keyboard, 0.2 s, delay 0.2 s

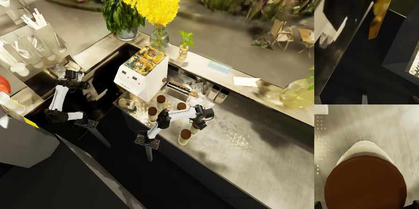R 331 1040 487, 18 98 11, 57 -1 -82, 93. L -644 952 817, 10 82 57, 99 -1 -15, 93. Camera 1226, 0 84 54, 100 0 0

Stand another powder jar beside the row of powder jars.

R> a27 r7 s25 k2 q14 l1
